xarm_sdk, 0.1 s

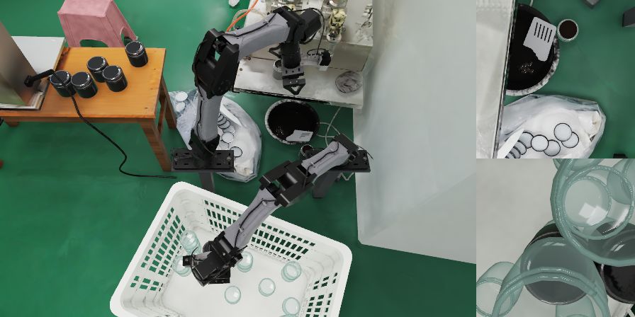R -321 185 190, 2 23 -97, 100 4 3, 84. L 217 -76 481, -1 -26 -97, -100 0 1, 91. Camera -492 109 1302, 46 0 -89, 0 -100 0
right.set_servo_cartesian([-320.9, 185.1, 190.4, 178.5, -13.1, 92.8])
right.set_gripper_position(773)
left.set_servo_cartesian([217.0, -76.3, 481.0, 179.7, -15.0, -90.2])
left.set_gripper_position(843)

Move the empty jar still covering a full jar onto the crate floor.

right.set_servo_cartesian([-324.3, 193.5, 191.3, 179.6, -14.4, 93.0])
right.set_gripper_position(781)
left.set_servo_cartesian([217.1, -76.3, 480.9, 179.7, -14.9, -90.2])
left.set_gripper_position(849)
